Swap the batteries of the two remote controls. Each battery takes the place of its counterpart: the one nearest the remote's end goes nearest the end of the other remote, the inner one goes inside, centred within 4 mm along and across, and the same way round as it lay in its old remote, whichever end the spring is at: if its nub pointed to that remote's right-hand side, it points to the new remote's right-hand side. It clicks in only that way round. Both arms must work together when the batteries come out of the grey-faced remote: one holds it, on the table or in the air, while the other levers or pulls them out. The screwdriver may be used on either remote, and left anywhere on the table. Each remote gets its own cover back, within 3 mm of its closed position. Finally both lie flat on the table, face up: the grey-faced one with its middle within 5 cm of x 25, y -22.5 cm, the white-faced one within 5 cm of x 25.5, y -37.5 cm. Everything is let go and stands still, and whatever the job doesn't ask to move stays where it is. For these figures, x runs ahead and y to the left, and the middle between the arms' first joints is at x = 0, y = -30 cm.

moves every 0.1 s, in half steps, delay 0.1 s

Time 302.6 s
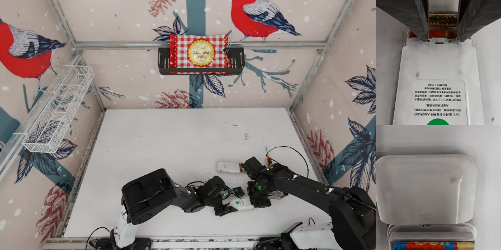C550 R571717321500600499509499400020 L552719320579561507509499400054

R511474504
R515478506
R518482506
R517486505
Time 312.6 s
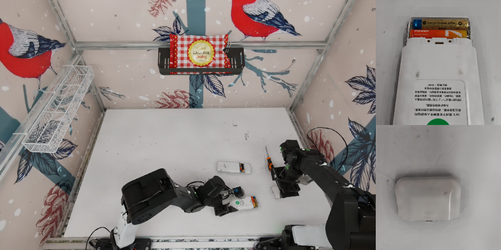C550 R597707331499600499512499401075 L552719320579561507509499400055

R502500509
R502500509
R502500509
R502500509
R501500507
R501502507
R501502507
R501502507
R502502506
R502502506
R502500506
R501500504
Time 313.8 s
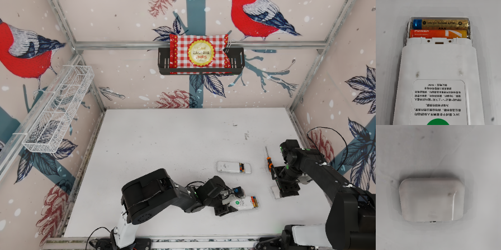C550 R597707332499600499512499401075 L552719320579561507509499400055

R501500504
R501500504
R501500504
R501500504
R501500504
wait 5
R507522502
R512540503500498500500
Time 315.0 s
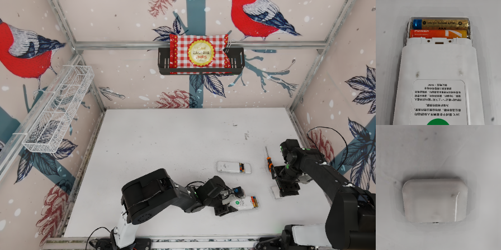C550 R597707333499600500512500401075 L552719320579561507509499400055

R516552500
R509546493
R503538495
R502534496
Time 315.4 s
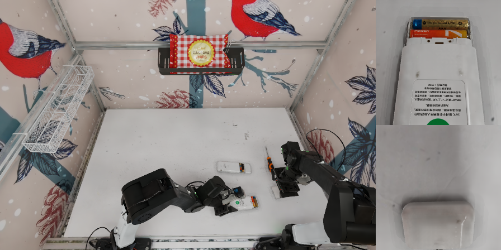C550 R599712334499600500512500401075 L552719320579561507509499400055

R502536493
R501534489
R500530490497496500495
R498528488498496501495
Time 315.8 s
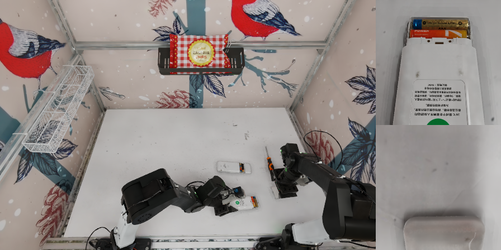C550 R600716335499600501513501401074 L552719320579561507509499400055

R498528488
R499528486
R497524487
R497518487
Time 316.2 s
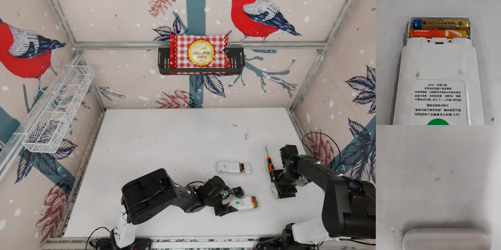C550 R600719335499600501513501401071 L552719320579561507509499400055

R496514485
R498512484
R496512482
R496512482
